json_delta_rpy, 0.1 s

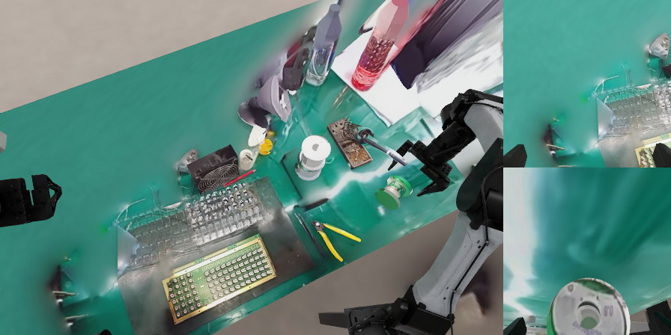R 328 -426 50, -23 39 -89, -81 -59 -5, 93. L 271 360 320, 48 1 -88, 3 -100 1, 94. Camera 56 9 817, 41 -4 -91, -11 -99 0

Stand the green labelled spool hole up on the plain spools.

{"right": {"position": {"x": -0.8, "y": 1.5, "z": -2.7}, "rotation": {"roll": 0.3, "pitch": 0.4, "yaw": 0.0}, "grip": 1.00}}
